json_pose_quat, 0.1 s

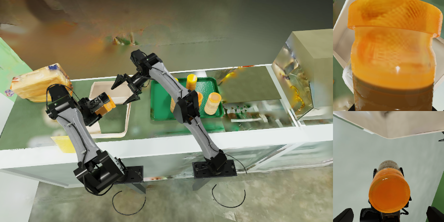R 307 202 244, -46 81 -35, -77 -57 -30, 89. L 241 309 218, 50 -15 -85, -76 -56 -34, 61. Camera -175 2 897, 50 -1 -86, -6 -100 -2
{"right": {"position": [0.307, 0.202, 0.244], "rotation": [0.364, -0.768, 0.290, 0.440], "gripper": 0.089}, "left": {"position": [0.241, 0.309, 0.218], "rotation": [0.055, -0.842, 0.466, -0.266], "gripper": 0.061}}

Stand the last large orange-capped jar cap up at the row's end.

{"right": {"position": [0.306, 0.201, 0.256], "rotation": [0.378, -0.770, 0.279, 0.432], "gripper": 0.090}, "left": {"position": [0.242, 0.307, 0.220], "rotation": [0.054, -0.839, 0.467, -0.274], "gripper": 0.050}}
